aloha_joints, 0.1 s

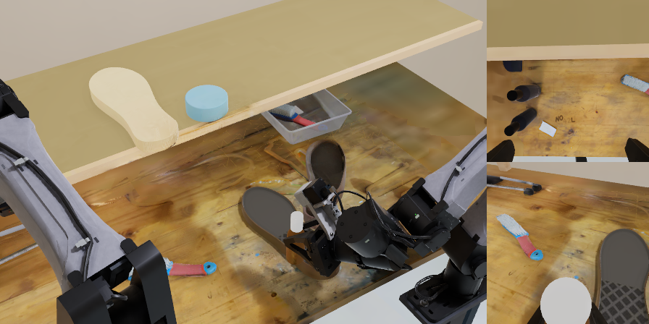R joints 79 67 22 6 51 33, 172 -64 125, 84 35 -41, 38 -93 -1, 32. L joints 13 77 98 -85 6 12, 272 360 310, 44 1 -90, 1 -100 -1, 92. Camera -364 356 854, 66 -39 -64, -51 -86 0
[0.232, 1.337, 1.708, -1.479, 0.106, 0.205, 1.00, 1.386, 1.166, 0.390, 0.104, 0.882, 0.569, 0.34]

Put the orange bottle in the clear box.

[0.232, 1.337, 1.708, -1.479, 0.106, 0.205, 1.00, 1.173, 1.065, 0.342, 0.192, 0.618, 0.334, 0.27]
